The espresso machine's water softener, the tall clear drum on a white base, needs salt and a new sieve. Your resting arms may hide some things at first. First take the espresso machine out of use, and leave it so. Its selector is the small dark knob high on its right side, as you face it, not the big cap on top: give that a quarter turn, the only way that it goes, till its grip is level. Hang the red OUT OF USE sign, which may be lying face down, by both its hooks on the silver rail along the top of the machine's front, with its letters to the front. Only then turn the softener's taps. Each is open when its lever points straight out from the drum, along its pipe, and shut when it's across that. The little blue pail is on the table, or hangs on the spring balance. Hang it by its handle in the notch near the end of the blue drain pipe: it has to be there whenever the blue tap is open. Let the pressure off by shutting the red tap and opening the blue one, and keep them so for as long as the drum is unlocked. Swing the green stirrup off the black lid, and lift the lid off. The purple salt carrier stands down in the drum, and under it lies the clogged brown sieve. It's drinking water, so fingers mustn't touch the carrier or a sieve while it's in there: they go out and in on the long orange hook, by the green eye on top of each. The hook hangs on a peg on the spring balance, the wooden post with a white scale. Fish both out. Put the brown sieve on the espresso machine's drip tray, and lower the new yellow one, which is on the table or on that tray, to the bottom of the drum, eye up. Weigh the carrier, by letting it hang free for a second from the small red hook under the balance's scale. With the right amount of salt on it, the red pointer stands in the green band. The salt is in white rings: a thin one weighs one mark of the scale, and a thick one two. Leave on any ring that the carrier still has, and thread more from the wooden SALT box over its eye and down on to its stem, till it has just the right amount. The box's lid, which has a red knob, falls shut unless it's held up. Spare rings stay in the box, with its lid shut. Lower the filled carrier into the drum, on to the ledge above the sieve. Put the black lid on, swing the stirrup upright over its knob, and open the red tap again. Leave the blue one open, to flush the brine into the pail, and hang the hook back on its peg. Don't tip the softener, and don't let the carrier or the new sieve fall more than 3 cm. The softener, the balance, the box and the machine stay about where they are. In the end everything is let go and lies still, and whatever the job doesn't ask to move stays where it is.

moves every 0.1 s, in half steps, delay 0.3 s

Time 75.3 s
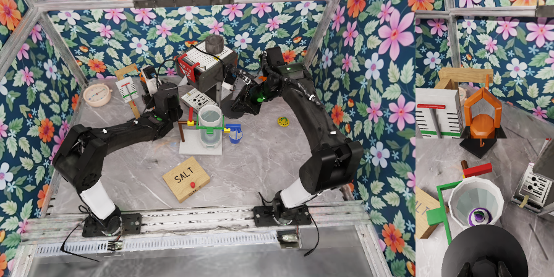C558 R515652381439576521532499595021 L436645405438500578578500562017

R499494478500496506490
R499492478500496506490
R499492484500496506490
R498494492
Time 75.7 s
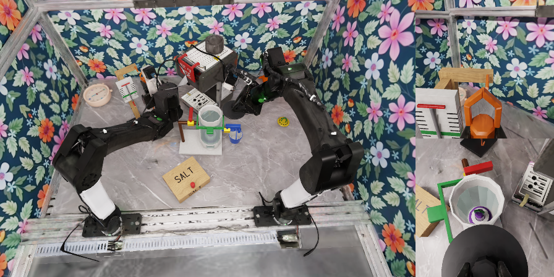C558 R515652380439576521531499595021 L436645405438500578578500562017

hold
R500504498
hold
hold
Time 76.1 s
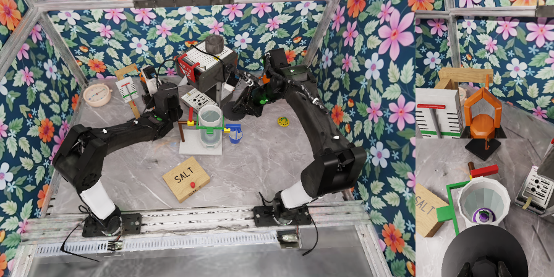C558 R515651378436574520530499595021 L436645405438500578578500562017

hold
hold
R525514515502512500490 L520482495500512500490
R549526529502522500490 L539464490500524502490
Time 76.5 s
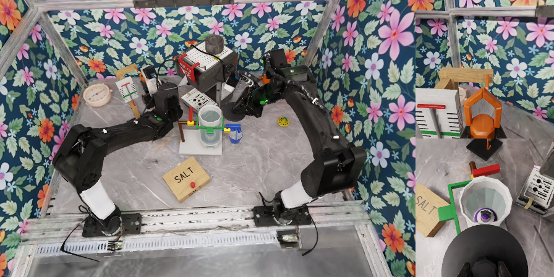C558 R515651377436574520530500596021 L436645405438500578578500562017

R547524528504520500490 L539462490500524502490
R546524532508520500490 L541450484502528500490
R548528533508522498490 L541446484500528502490
R560540533508526498490 L549442481498532504490
R550528533508522498490 L541450484498528504490
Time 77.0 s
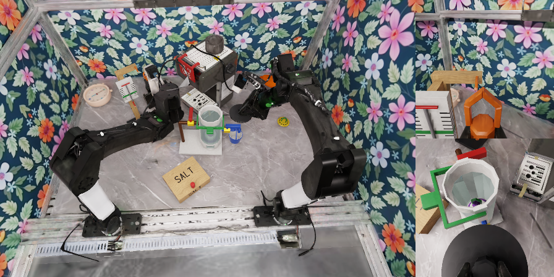C558 R522656380438575524538502592021 L440642404444499583583499555017

R546534532508522498490 L541450484498528504490
R546540534508520498490 L543450484498530506490
R554554535508524496490 L551446481498534506490
R544542532508520496490 L543452482498528506490
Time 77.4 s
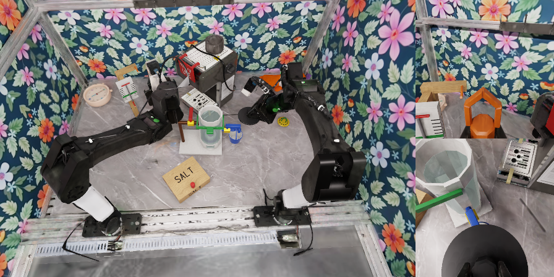C558 R530663382441575530548502588021 L447634401456499590590498544017

R536544532508518496490 L541450482498528504490
R536550534508518496490 L543450480498528506490
R542566534504520496490 L549446479498532506490
R536554532504516496490 L541454480500528504490
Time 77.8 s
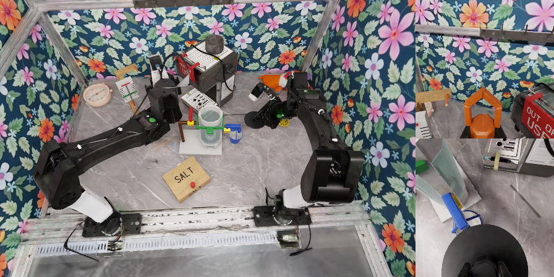C558 R537673384444575535556503583021 L453627399469499595595498531017

R538558534506516494490 L541452480500528504490
R540568534506516494490 L543452478500530506490
R546582532504520494490 L549444475500534506490
R540568532502518494490 L541450476500528504490
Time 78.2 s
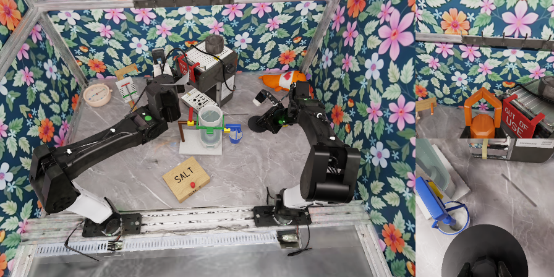C558 R542682386447575539562503579021 L459620396482499598598498518017

R540564536506516494490 L541446476500530504490
R540564538508516494490 L545444474500532506490
R544578534506518494490 L554440471500536506490
R531580526506512496490 L556440469500542504490
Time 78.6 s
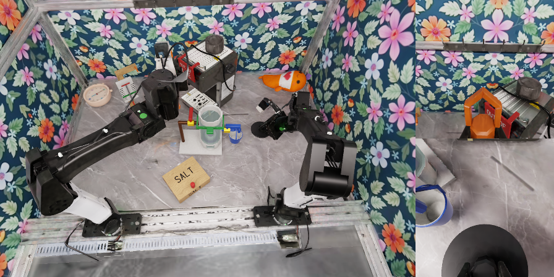C558 R547693387449576542567504574021 L466612393496499600600498504017

R519572523508508498490 L556446471500548506490
R511556523510504497490 L549464477500550506490
R509544524510504497490 L545476480500554506490
R509524524508504496490 L543496484500556508490
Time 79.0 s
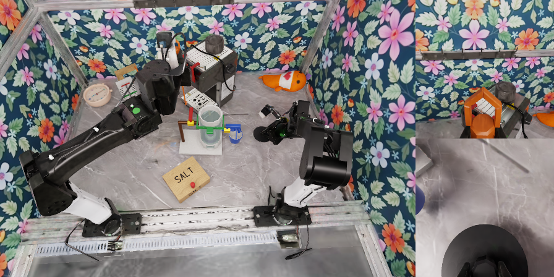C558 R551706388452576544571504571021 L473603390512499599599498488017

R509512520506504498490 L541508486498556508490
R507506516504504498490 L543506482500558504490
R505506512 L545504478502560502490
R506508508 L547502480504562500490
